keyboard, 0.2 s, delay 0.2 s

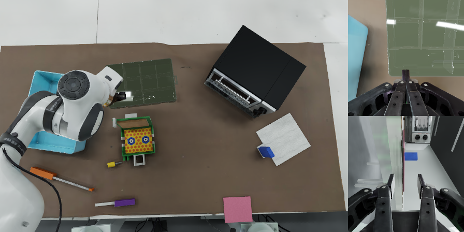R 272 877 -383, 25 -3 97, -2 -100 -3, 40. L -234 760 177, -3 99 13, 99 1 13, 0. Camera 877, 1 99 14, 100 -1 0

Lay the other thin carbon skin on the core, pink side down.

R> d3 w9 L> x1
